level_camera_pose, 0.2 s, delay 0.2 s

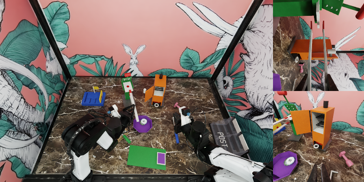R 223 722 432, -36 22 90, 93 0 37, 8. L -8 738 486, 49 1 87, 2 -100 0, 31. Camera 887, 1 77 64, 100 -2 0
R556680358464522590593500537008 L498684372549501587502400500031

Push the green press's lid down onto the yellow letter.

R556681358463523590593500538008 L497684373550499587501400498030
